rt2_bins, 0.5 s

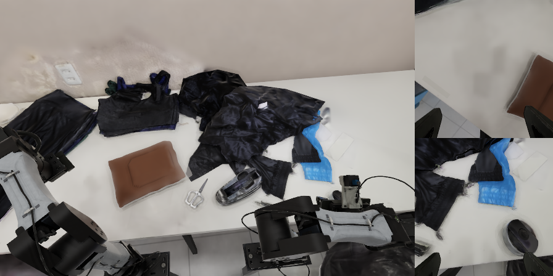R 120 -414 143, 73 -9 -68, -10 -99 2, 91. L 252 452 212, 24 21 -95, 66 -75 0, 89. Camera -82 -14 837, 57 -3 -82, -9 -100 -3

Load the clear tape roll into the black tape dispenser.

0 120 83 109 148 76 78 1 128 128 128 128 128 128 7
